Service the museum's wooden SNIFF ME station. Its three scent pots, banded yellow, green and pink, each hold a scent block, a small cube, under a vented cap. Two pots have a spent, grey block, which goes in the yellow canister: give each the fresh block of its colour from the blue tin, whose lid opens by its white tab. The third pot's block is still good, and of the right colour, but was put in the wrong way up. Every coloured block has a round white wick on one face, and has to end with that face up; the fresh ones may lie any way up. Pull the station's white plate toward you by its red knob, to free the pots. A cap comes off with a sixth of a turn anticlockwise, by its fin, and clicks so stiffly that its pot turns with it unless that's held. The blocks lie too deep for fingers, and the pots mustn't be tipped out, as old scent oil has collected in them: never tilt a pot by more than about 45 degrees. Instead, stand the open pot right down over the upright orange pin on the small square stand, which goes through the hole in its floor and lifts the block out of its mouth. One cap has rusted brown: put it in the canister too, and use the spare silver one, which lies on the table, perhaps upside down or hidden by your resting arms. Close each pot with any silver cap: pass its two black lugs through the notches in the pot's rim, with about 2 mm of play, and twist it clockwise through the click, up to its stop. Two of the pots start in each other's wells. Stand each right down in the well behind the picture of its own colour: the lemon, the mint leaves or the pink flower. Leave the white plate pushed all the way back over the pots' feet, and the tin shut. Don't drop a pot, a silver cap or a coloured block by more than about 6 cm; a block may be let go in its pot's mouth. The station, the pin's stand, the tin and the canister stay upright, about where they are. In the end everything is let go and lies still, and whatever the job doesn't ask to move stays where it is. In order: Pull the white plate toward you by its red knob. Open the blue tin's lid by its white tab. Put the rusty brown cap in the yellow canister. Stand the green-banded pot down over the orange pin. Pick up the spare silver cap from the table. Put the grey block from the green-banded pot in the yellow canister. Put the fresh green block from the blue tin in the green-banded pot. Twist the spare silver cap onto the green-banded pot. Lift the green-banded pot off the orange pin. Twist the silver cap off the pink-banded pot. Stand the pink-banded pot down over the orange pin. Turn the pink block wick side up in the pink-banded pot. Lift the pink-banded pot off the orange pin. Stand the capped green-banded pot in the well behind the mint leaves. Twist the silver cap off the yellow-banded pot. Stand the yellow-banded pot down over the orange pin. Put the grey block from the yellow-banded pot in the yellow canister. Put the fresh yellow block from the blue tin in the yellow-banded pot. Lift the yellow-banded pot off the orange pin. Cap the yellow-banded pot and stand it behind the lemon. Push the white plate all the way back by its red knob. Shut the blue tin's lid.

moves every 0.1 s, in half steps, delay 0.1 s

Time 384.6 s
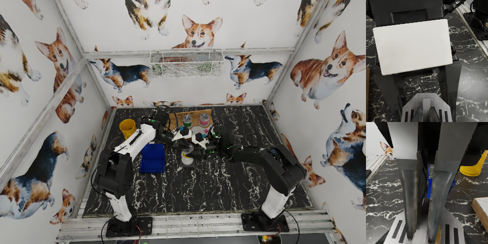C551 R500685353402522498498500600054 L505677353584552485482500402008

R494496481501490502490 L493500477499522503493
R493496477501488502490 L492500475499514503493
R494496481501490502490 L493500484497508503493
R494496483501490502490 L495500485497508503493
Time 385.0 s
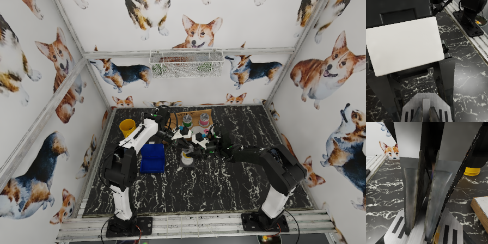C551 R500685353402522498498499600054 L504677353583551478474501403008

R494496483501490502490 L493500485497506503493
R494496483501490502490 L495500485497506503493
R494496483501490502490 L495500485499506503493
R494496483501490502490 L495500485499506503493
